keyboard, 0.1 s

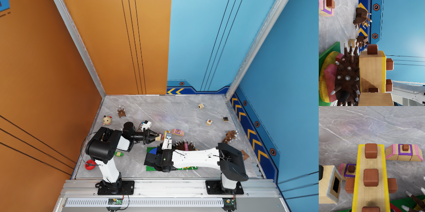R 37 747 333, 8 54 84, 99 8 -14, 31. L -16 751 383, 100 6 2, 6 -100 4, 32. Camera 884, 0 76 65, 100 1 0

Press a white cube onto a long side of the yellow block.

R> x31 L> x32
